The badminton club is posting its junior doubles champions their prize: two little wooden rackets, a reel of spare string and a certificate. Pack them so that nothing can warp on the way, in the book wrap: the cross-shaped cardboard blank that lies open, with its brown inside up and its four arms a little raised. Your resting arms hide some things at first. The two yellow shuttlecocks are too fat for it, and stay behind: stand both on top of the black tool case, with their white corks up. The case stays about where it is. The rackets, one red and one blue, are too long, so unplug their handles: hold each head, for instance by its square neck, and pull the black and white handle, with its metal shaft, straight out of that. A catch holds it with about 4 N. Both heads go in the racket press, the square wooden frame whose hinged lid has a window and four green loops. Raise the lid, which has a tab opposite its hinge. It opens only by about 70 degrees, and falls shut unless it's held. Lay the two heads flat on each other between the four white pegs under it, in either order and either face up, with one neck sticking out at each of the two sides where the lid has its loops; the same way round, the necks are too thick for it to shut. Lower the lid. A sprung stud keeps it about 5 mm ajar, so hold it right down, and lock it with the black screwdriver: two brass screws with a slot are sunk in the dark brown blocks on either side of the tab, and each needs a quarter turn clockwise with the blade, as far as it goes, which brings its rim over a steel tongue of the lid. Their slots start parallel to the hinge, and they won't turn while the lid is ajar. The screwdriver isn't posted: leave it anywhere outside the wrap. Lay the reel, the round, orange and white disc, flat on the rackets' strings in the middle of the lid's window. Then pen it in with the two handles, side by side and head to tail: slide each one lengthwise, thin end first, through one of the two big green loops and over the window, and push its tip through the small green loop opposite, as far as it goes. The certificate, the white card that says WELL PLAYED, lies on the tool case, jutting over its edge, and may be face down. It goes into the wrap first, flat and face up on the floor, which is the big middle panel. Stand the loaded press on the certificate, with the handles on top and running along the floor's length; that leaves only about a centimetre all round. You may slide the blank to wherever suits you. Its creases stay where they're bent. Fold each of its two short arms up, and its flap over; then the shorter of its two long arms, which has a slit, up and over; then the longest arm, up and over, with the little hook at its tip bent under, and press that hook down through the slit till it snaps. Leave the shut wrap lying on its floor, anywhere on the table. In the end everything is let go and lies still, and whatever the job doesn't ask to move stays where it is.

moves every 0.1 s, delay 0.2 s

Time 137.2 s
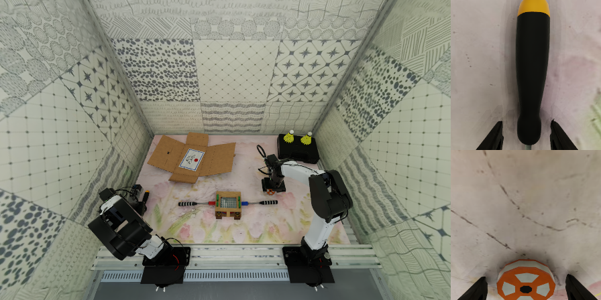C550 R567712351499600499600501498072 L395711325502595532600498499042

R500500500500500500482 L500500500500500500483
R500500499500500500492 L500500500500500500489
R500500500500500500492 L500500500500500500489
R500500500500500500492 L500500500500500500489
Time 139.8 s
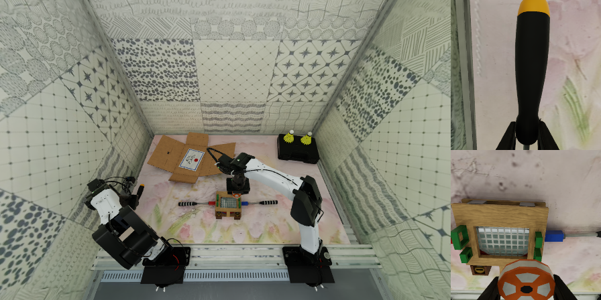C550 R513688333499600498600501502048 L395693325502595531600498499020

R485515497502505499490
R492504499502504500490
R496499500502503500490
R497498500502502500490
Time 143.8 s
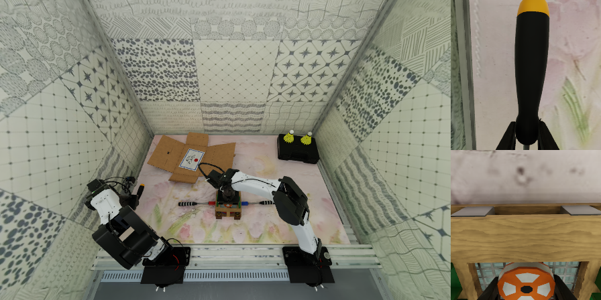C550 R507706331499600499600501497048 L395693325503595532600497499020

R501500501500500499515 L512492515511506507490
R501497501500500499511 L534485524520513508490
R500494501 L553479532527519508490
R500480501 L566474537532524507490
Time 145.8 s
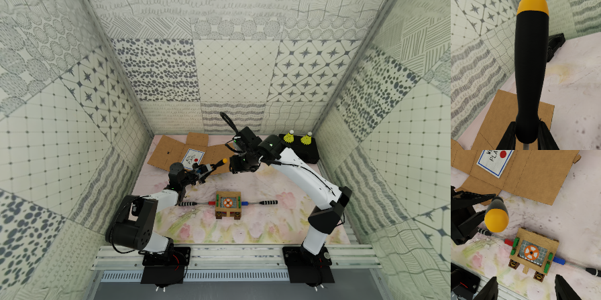C550 R516644348462587530590527534053 L496670363589510544536544418020

R499477495506490505500 L522466490507506496490
R497478494505493506500 L511471498506502497490
R497477495505495506500 L507479501504500497490
R497478496505496506500 L504488504
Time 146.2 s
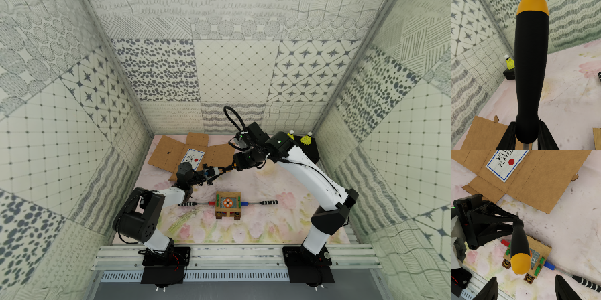C550 R517642349460587530587525543053 L503664357594505534527548417020

R497478496504496506500 L504492504
R498480496504497506500 L504492504
R499485497503498505500 L504492504
R499492498502499503500 L504492504
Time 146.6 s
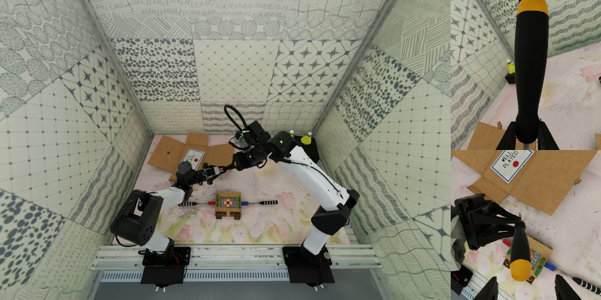C550 R516639348457585531585526546053 L504663357594504534528548417020

R498498501 L502494504
R497503503 L501497503
R498505503 L500499502
R498505502
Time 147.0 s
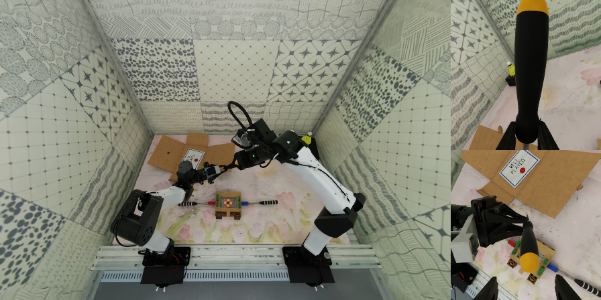C550 R517636347454583532583528548053 L505661357594503534528548417020

R499505502
R499506501
R500506501
R500506501
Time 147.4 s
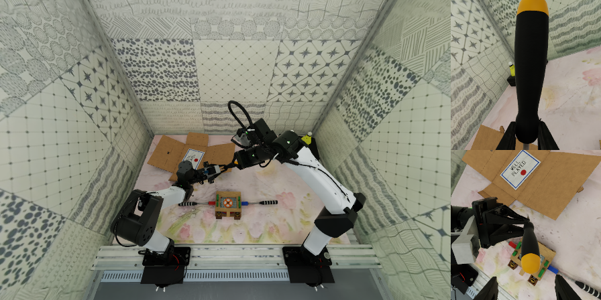C550 R516635348453582533583528548053 L505661358594502534529549418020

R500505501
R500504501
R500504501
R500503501
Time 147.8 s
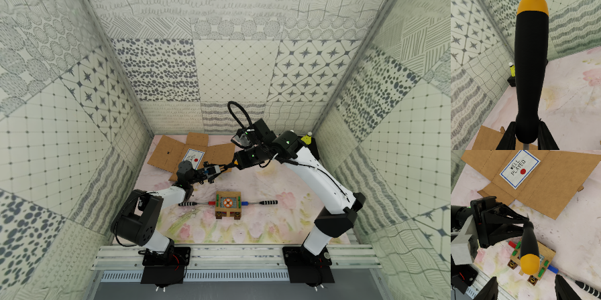C550 R516636348454582532583528548053 L505661358594502534529549418020

hold
hold
hold
hold
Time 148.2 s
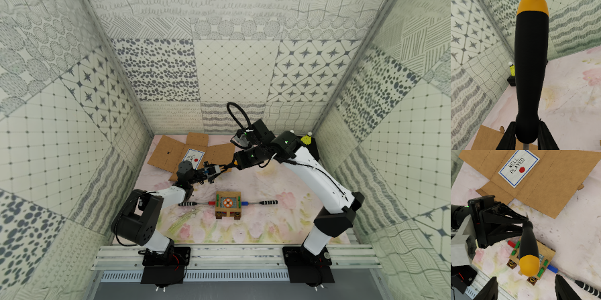C550 R516637348454583532583528548053 L505661358594502534529549418020

hold
R499502502
R498505504
R494514508
R491521511
R486527513
R483527515
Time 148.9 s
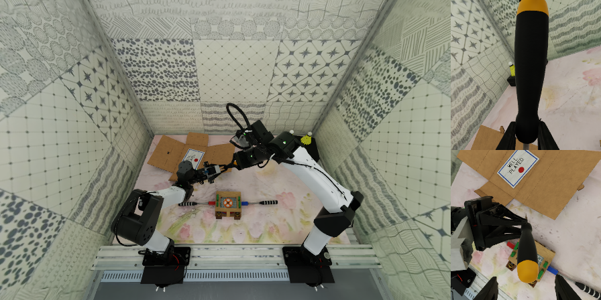C550 R515641349455584531584527547053 L505661358594502534529549418020

R481524515
R482521514
R485514510502500502500
R488509507
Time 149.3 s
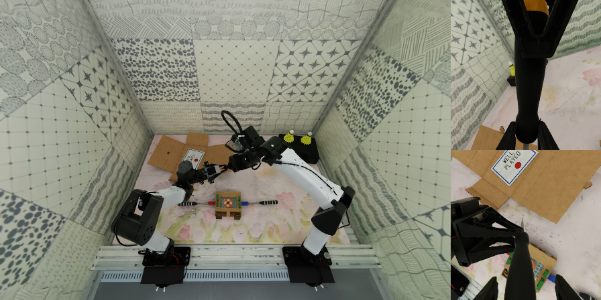C550 R511650353456584531584527547053 L505661358594502534529549418020

R491503504
R494501502
R496501500
R497502499
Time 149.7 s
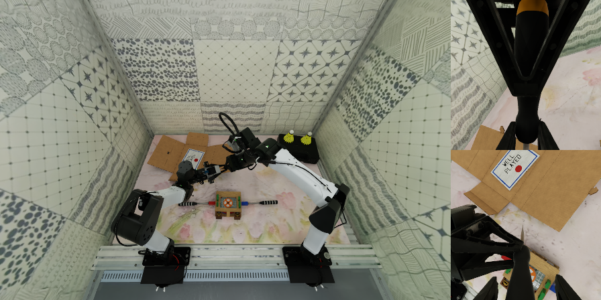C550 R509652356455583532584528547053 L505661358594502534529549418020

R498502498
R498502498
R498502498
R498501498
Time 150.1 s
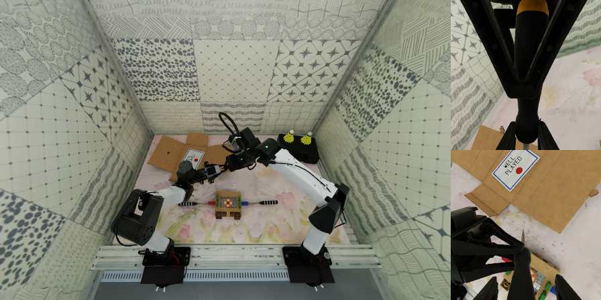C550 R509653356454583532584528547053 L505661358594502534529549418020

R498501498
R498501498
hold
hold
hold
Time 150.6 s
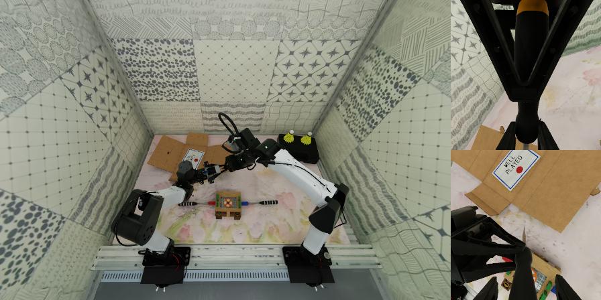C550 R509653355454583532584528547053 L505661358594502534529549418020

hold
R500500500500500500460
R500500500500500500460
R500500500500500500478
R502500501501500499489
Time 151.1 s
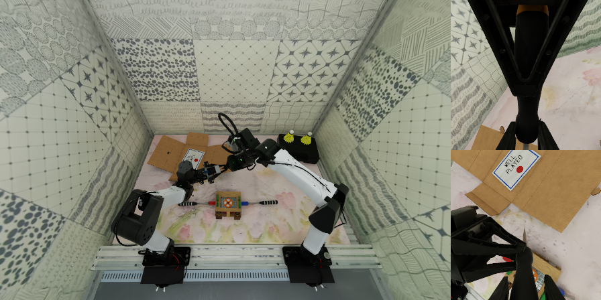C550 R508653355454583532583528547023 L505661358594502534529549418020

R501500501501500499489
R501500501501500499489
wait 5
L500500500500500500530
L500500500500500500530
